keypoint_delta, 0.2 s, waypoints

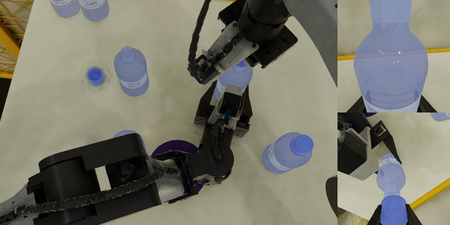R 123 515 257, -2 100 3, -62 -3 79, 30. L 123 644 250, 29 1 96, 96 0 -29, 58. Camera 701, 0 96 29, 100 0 0

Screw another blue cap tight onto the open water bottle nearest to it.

R499522504483499521521502474 L500500500461500511538500488
